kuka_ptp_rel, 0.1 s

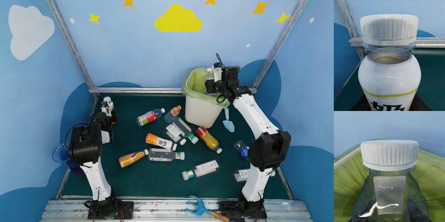R joints 12 110 110 -30 -1 0, 557 -192 300, 85 18 -50, 21 -98 0, 49. L joints 12 117 52 55 4 3, 525 407 110, 97 14 -19, 13 -99 -5, 41. Camera -107 61 862, 64 -1 -77, -1 -100 1

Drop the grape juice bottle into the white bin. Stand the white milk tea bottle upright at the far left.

R: PTP_REL {A1 0.03, A2 -0.01, A3 0.12, A4 0.10, A5 0.14, A6 -0.17}
R: GRIP(45.7)
L: PTP_REL {A1 -0.08, A2 1.21, A3 0.11, A4 1.45, A5 -0.51, A6 -0.50}
L: GRIP(36.9)
